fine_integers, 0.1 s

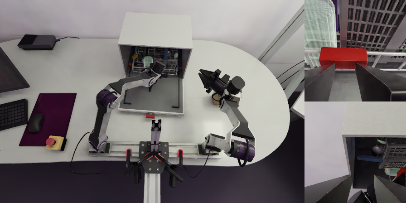R 342 -235 272, 78 62 -5, -4 -4 -100, 27. L 468 4 120, 77 -6 -63, -7 -100 1, 28. Camera -188 14 920, 48 0 -88, 2 -100 1
34169,-23542,27224,-15057,7193,-6928,2691,46768,367,12021,28023,-915,13254,2762

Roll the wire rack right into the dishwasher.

34169,-23541,27231,-15058,7174,-6942,2762,47515,366,12149,27888,-858,13410,2788
